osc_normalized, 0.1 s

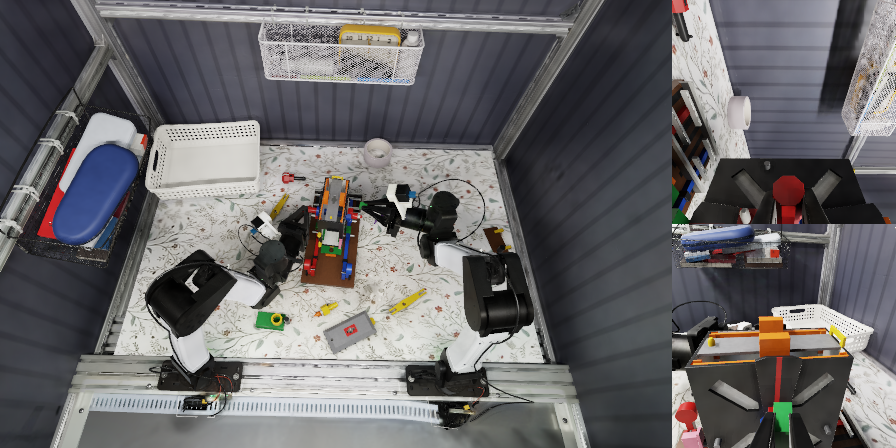R 380 -99 206, 26 97 0, 97 -26 3, 10. L 390 64 152, 95 -31 1, -1 0 100, 17. Camera -100 -15 981, 48 -1 -88, 2 -100 2

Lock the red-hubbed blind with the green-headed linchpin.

[-0.001, 0.001, -0.008, 0.000, 0.000, 0.000, 1.00, 0.000, 0.000, 0.000, 0.000, 0.000, 0.000, 1.00]
